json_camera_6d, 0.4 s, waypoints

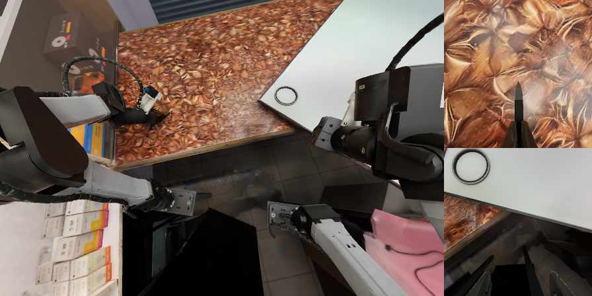R 270 -32 369, 25 -18 95, 91 37 -17, 56. L -248 -135 606, 51 -19 84, 74 59 -31, 7. Camera 559, -6 -30 -95
{"right": {"position": [0.270, -0.032, 0.369], "rotation": [0.320, -0.911, -0.262, 0.913, 0.370, -0.171], "gripper": 0.056}, "left": {"position": [-0.248, -0.135, 0.606], "rotation": [0.438, -0.781, -0.445, 0.740, 0.594, -0.315], "gripper": 0.007}}

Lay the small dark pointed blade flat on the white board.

{"right": {"position": [0.270, -0.032, 0.369], "rotation": [0.320, -0.911, -0.260, 0.913, 0.370, -0.172], "gripper": 0.057}, "left": {"position": [-0.254, -0.152, 0.588], "rotation": [0.456, -0.743, -0.490, 0.739, 0.623, -0.256], "gripper": 0.002}}
